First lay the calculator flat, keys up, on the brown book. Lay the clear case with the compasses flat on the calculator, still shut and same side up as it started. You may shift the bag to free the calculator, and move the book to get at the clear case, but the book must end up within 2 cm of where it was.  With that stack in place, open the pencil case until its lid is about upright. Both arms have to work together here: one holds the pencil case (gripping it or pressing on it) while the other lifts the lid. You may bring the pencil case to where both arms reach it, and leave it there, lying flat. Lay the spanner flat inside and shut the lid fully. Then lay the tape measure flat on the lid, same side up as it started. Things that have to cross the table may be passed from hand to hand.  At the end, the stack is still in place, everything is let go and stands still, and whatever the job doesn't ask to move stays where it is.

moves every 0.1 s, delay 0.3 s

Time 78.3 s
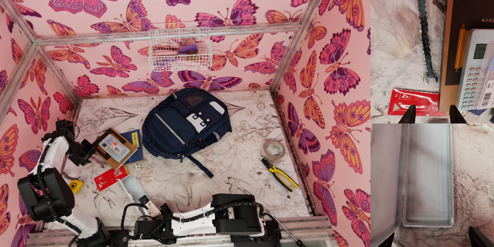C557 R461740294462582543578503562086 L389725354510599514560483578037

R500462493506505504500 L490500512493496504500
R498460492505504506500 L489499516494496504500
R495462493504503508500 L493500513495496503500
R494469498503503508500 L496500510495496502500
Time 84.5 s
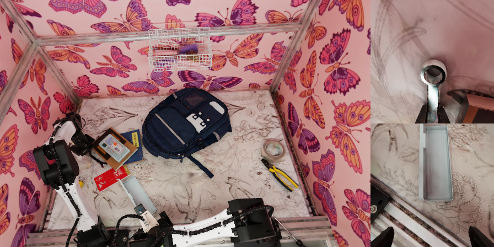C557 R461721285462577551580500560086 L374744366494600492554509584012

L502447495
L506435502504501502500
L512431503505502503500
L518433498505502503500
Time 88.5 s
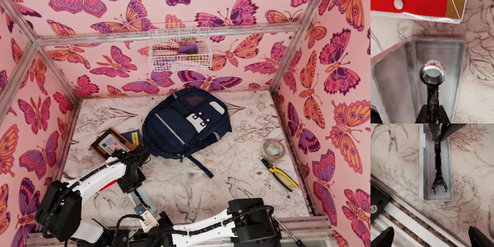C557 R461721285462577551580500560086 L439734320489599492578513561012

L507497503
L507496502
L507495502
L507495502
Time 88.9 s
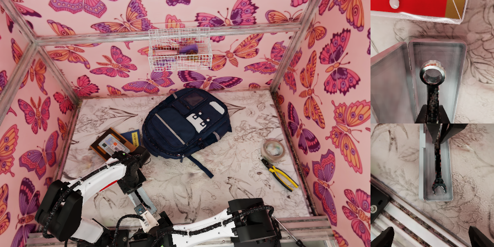C557 R461721285462577551580500560086 L439736320490599493578513561012

L506495502
L506495502
L504495503
L503496502
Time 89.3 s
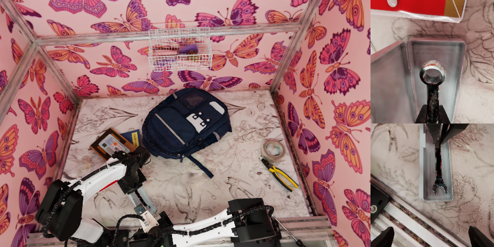C557 R461721285462577551580500560086 L440736320491599492578512561012

L501498500
hold
hold
hold
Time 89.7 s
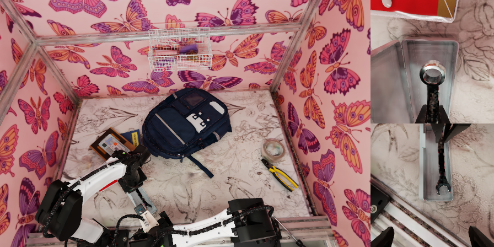C557 R461721285462577551580500560086 L441735321492599493578510561012

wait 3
L499505502
L498511503501499500500
L498511502
L497515502
L497517501
L497516501
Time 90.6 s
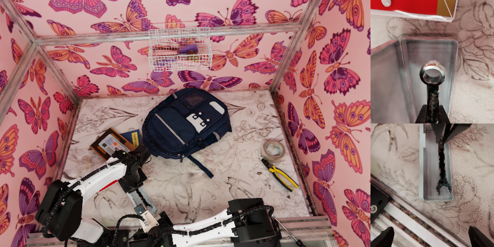C557 R461721285462577551580500560086 L441735321492599494578510561012

L497517500
L497516500
L497515500
L497516500
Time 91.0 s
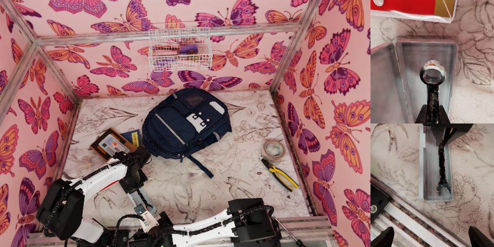C557 R461721285462577551580500560086 L441738321493600494579509561012

L497516500
L496516499
L496513499
L496510500
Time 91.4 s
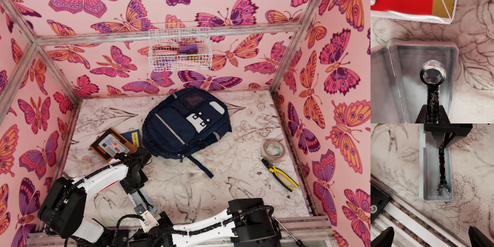C557 R461721285462577551580500560086 L441740322493600495579509561012

L496509500
L496509499
L496509499
L496507499
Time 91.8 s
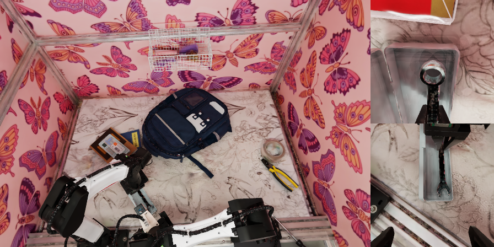C557 R461721285462577551580500560086 L441741322493600495579509561012

L497504500
L498501501
hold
hold
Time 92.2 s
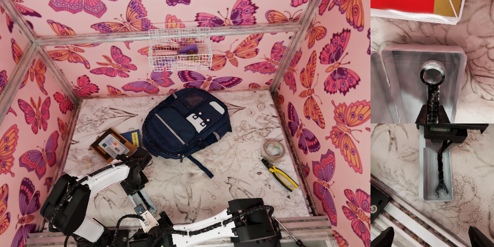C557 R461721285462577551580500560086 L441743321492599493578510561012

hold
L499500500500500501515
L499500500500500501514
L499500500500500501510
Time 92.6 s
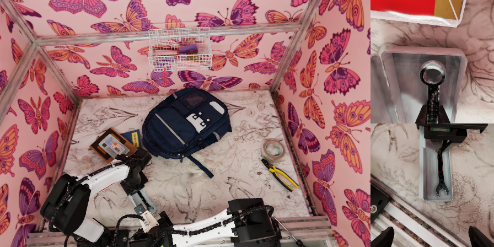C557 R461721285462577551580500560086 L441743321492600494578510562012

hold
hold
hold
R500500500500500500494 L500487500
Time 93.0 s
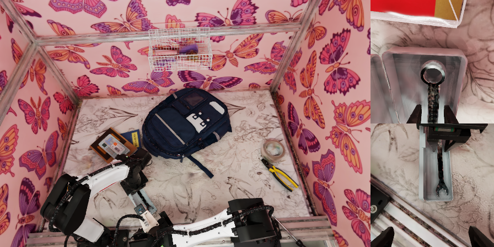C557 R461721285462577551580500560086 L441743322492600494578510562025

R500500500500500500494 L501474500
R500500500500500500488 L503461501
R500500500500500500488 L505452503
R500500500500500500488 L503449500
R500500500500500500488 L500449497
R500500500500500500488 L487457495499500500514
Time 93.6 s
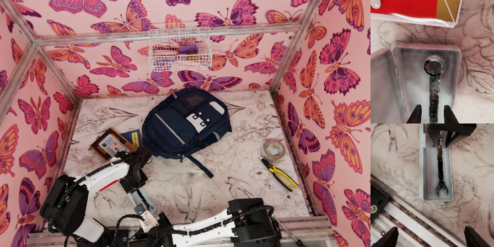C557 R461721285462577551580500560074 L441738322491599493578511562025

R500500500500500500488 L476465495499500500514
R489501506500499500488 L464476494499500500508
R477502513500499500488 L459483496
R465502517500498501488 L459489497
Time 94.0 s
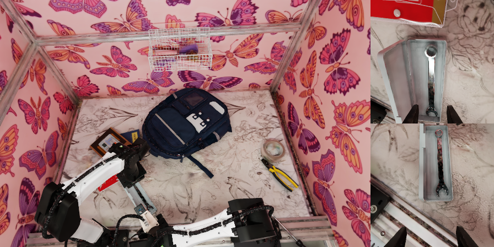C557 R461721285462577551580500560055 L440725324492599494578510562035

R457500520500498503488 L458493496500504500500
R455498518500496503488 L459495496500507500500
R454498517499496503488 L459495498501509500500
R456502518499496503488 L460496499502513499530
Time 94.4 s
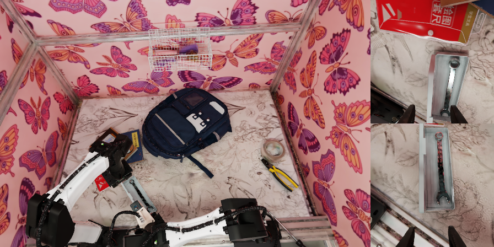C557 R456724289465578552581497559037 L427721323492599493575511565039

R459507520499496503488 L460497500502517499530
R470510522499496503489 L461498502502524498516
R480514525499497501491 L462498504503528498500
R498511524499497501494 L465499506504532497500
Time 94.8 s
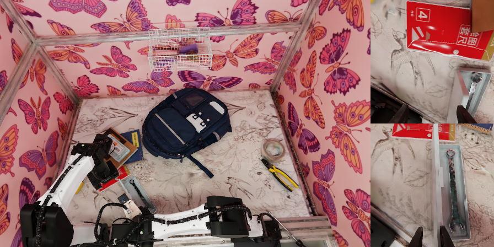C557 R444725296463577552580498560018 L413720322492599492577511563061

R508502522500497503495 L467499507504533497500
R516504518500497503500 L468499508505534497500
R516499517500497505500 L468500509505534497500
R510499516500497508500 L468501511505534497500
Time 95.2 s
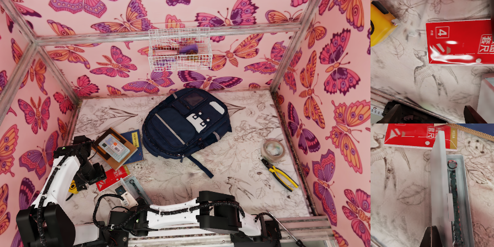C557 R441731304465578552580496560001 L400721321493599492588510546069

R505503514500497509500 L469501513505535497500
R498504510500497509504 L468499515506535497500
R496506506500497507500 L467497517507534496500
R496506504499498505500 L466496518508534496500
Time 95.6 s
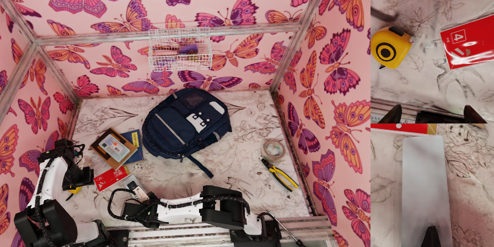C557 R450738310467579551580494560000 L389722319495600493598507521069

R498506501499498502500 L467497518508534496500
R500506499 L469497518508532497500
R501506499 L471496518508531497500
R503494495 L481495517508523498500
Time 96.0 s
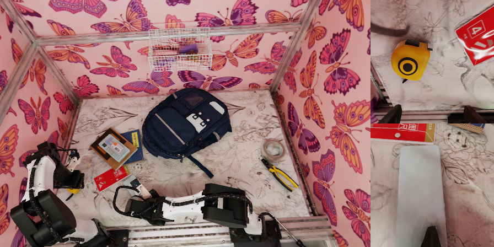C557 R450738313461576552580499561000 L377724319497600493600502493069

R505482491 L490494515508515499500
R510472485 L498494514507509500500
R514462481 L499493514507505500500
R516459474499499503500 L499493514507503500500
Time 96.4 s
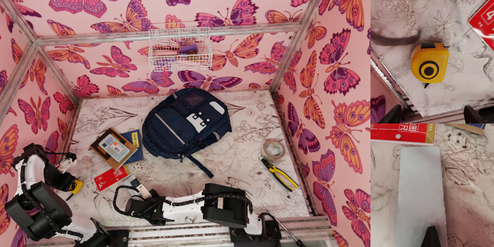C557 R450738313461576552579499561000 L369725320500600494595499470069

R520462470499499503500 L499493514507502500500
R525470470 L499494512506501500500
R527474472 L500496508505501500500
R527475474501503502500 L500497505
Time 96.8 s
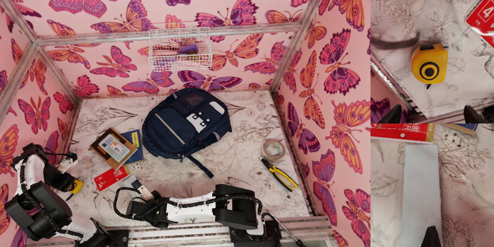C557 R454730308461578550578498563000 L369724321500600496594499465069

R527474475501503502500 L501498502
R519478484502504503500 L500498501
R518479487502504503500
R517481489502504502500 L500498499
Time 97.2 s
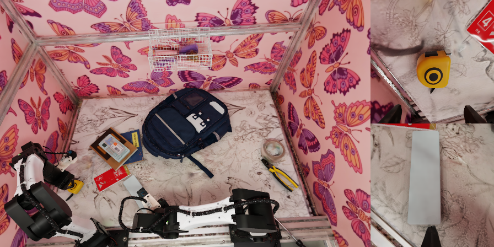C557 R463724298461579548576499564000 L368724323500600500593500464069

R518482488502503502500 L500498499
R514482491502503503500
R513483494503503503500
R511485495503503502500
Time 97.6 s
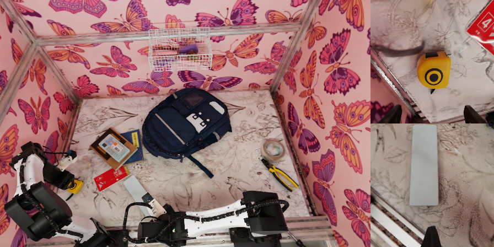C557 R468721293461579548577499564000 L368723323500600501593501464069

R510486495503502502500
R509486495502502502500
R508485496502502503500
R508485496502502503500
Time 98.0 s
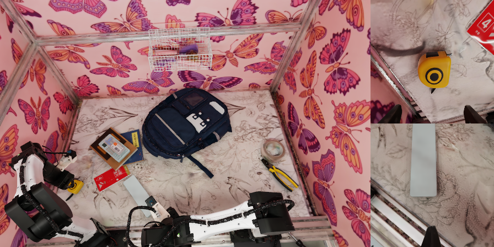C557 R471718290462579548577499563000 L368723324499600501593501464069

R507486496503502503500
R506487498503502503500
R504489500503502503500
R503489502503502503500
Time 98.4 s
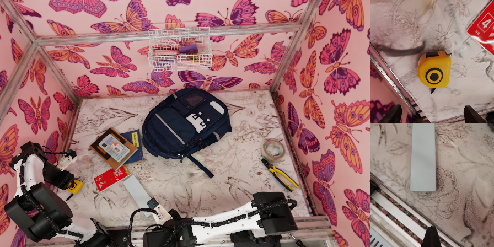C557 R473717288462579548577499563000 L368723324499600501593501464069

R502490502503502503500
R502489502502502503500
R501489502502502503500
R501490502502501503500
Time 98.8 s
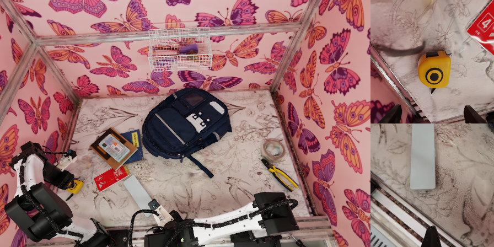C557 R474717287462579548578499563000 L368723324499600501593501464069

R500493501
R499497500
hold
hold
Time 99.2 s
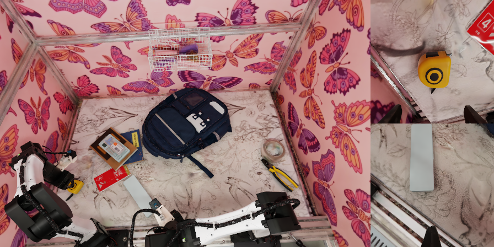C557 R475715288461578550578500562000 L368723324499600501593501464069

hold
L501514501
L501527503499501500500
L501536505
L498536508
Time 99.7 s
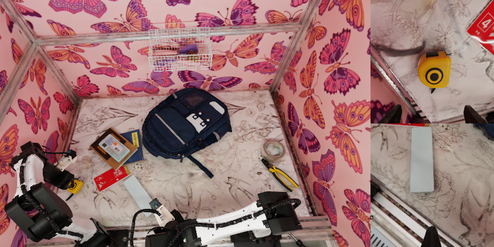C557 R475714288460577550579500562000 L368723323499600501593501464069

L496528510501501501500
L495523509
L495519508
L497519506
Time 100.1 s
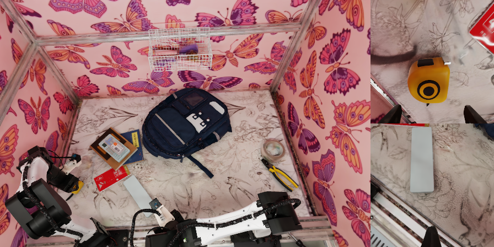C557 R475714288460577550579500562000 L370732323501600499593499463069

L498515505
L498513504
L499513503
L500514502
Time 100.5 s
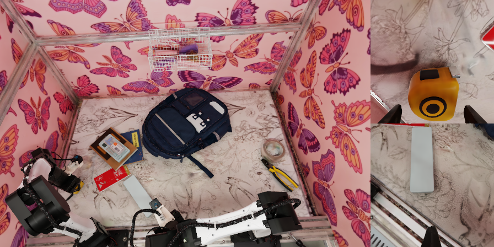C557 R475714288460577550579500562000 L369737324500600500593500463069

L500515502
L500515503
L499513503
L500510502
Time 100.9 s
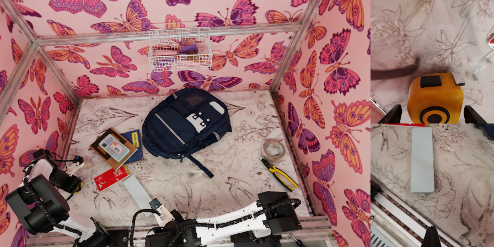C557 R474714288460577550579500562000 L369739324500600501593501463069

L500507502
L500506501
L501506501
L501506501
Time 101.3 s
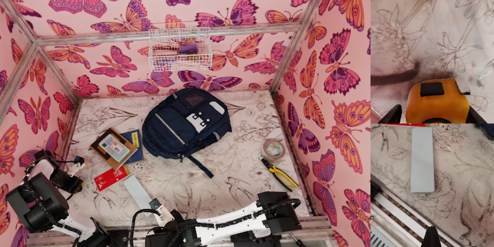C557 R474714288460577550579500562000 L368742324499600501593501463069

L501505500
L501503500
hold
hold
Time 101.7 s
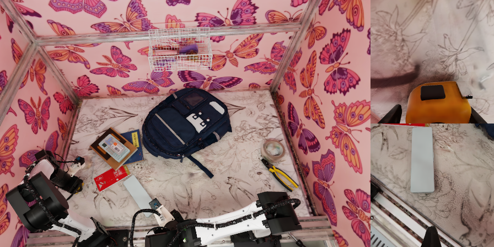C557 R474714288460577550579500562000 L368743325500600501593501463069

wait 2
L500500500500500500495
L500500500500500500495
L499500500500500500490
L500500500500500500490
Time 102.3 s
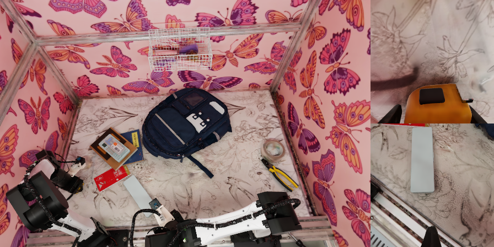C557 R474714288460577550579500562000 L369743325500600501593500463068

L500500500500500500490
L499500500500500500490
L499499500500500500490
L499499500500500500495
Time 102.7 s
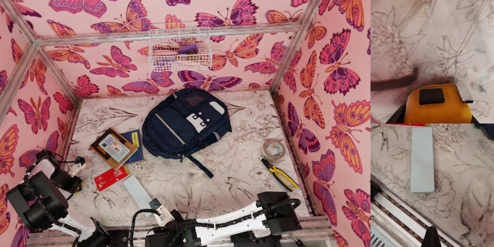C557 R474714288460577550579500562000 L369743325500600501593500463056

L500500500500500500495
L500487500500500500495
L500473499500500500505
L501460499
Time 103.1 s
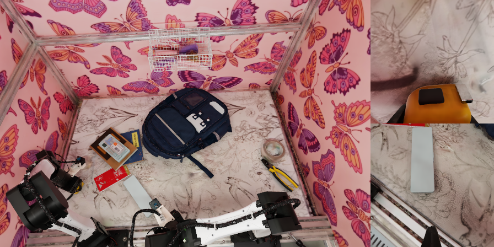C557 R474714288460577550579500562000 L369743325500600501593500463055

L500449501
L509447499502496502500
L519451495501492501500
L533464491500487500500
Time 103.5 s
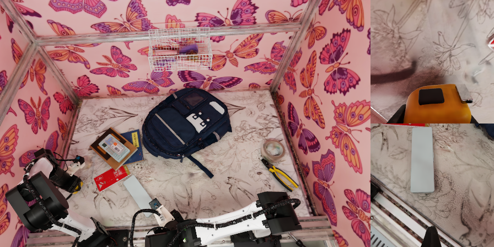C557 R474714288460577550579500562000 L369739325501600499593498463055

L539475490500483500500
L542484490500480500500
L544491487499478499500
L542494487499476499500
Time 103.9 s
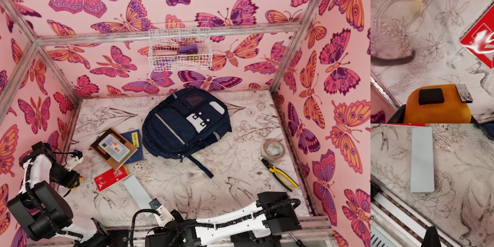C557 R474714288460577550579500562000 L374727325500600500595500468055

L541494489500475500500
L541494490501475501500
L541494490502474501500
L540495490501474501500
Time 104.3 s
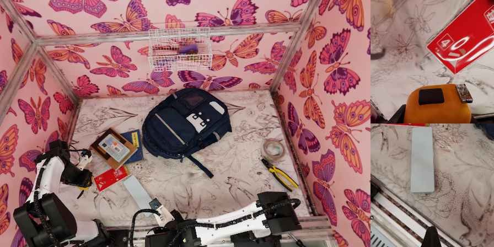C557 R474714288460577550579500562000 L389725323500600499599499484055

L539495490501473500500
L538495491501473500500
L538496490501472500500
L539496490501472500500
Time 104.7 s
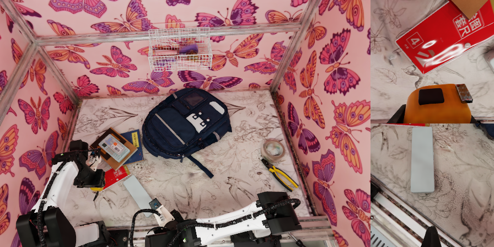C557 R474714288460577550579500562000 L404725321500600499600500502055

L539496490501472500500
L539496490501472500500
L538496490501472500500
L539497491501472499500
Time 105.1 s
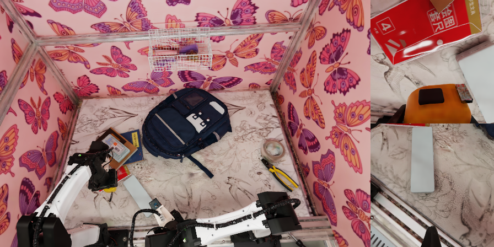C557 R474714288460577550579500562000 L417725320499600499598501521055

L539497493501472499500
L539499495501472499500
L540499498502473499500
L528496503503478498500
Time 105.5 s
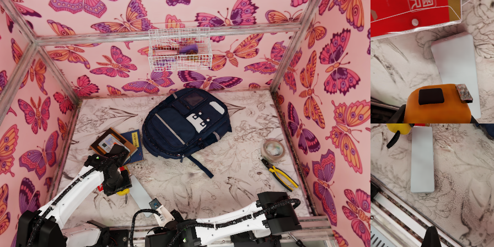C557 R474714288460577550579500562000 L431725317499600499591501540055

L518504505503483497500
L510511506503488498500
L508512504502492498500
L504515502501495499500
